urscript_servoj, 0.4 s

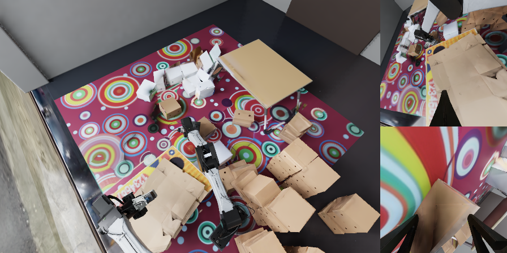R joints -27 174 139 -28 30 -67, 517 -492 54, 13 -62 -77, 50 -63 59, 91. L joints 3 100 81 -64 49 110, 347 37 369, 13 -75 -65, -91 17 -37, 0. Camera 85 36 1260, 35 -37 -86, -72 -69 0
servoj([-0.4629, 3.0407, 2.4331, -0.4922, 0.5254, -1.1619]) # right
rq_move(3) # right
servoj([0.0522, 1.7476, 1.4214, -1.1188, 0.8600, 1.9164]) # left
rq_move(255) # left

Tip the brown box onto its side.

servoj([-0.4901, 2.9713, 2.2620, -0.3368, 0.4513, -1.4536]) # right
rq_move(6) # right
